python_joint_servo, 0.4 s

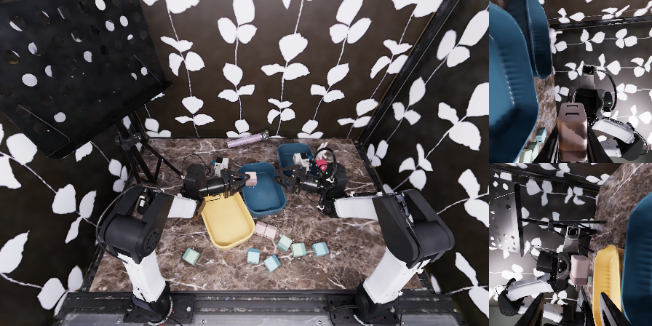R joints 14 104 44 59 -59 78, 373 -64 194, 30 95 -2, 16 -7 -99, 55. L joints -17 105 43 57 55 -80, 372 48 172, 31 -95 -7, -5 -9 99, 28. Camera -59 59 789, 64 -1 -77, 0 -100 1
right.servo_j([0.240, 1.820, 0.765, 1.030, -1.031, 1.370])
right.gripper.move(0.055)
left.servo_j([-0.288, 1.839, 0.758, 0.992, 0.955, -1.398])
left.gripper.move(0.028)

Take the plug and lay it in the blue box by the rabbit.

right.servo_j([0.258, 1.881, 0.768, 1.177, -1.055, 1.472])
right.gripper.move(0.054)
left.servo_j([-0.315, 1.907, 0.838, 1.147, 0.981, -1.459])
left.gripper.move(0.000)
